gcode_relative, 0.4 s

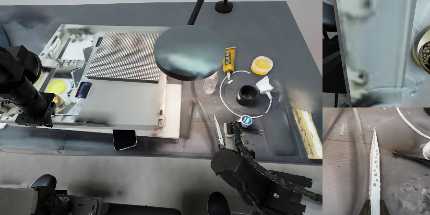R 207 -146 17, 71 10 -70, 14 -99 1, 12. L 238 395 78, -8 14 -99, 100 3 -8, 19. Camera 50 9 549, 47 8 -88, 7 -100 -5

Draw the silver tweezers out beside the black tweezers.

T1 G91 G1 X-0.4 Y0.8 Z-0.3 A0.0 B0.1 C0.0 S0.0
T2 G91 G1 X0.0 Y0.0 Z0.0 A0.0 B0.0 C0.0 S0.0
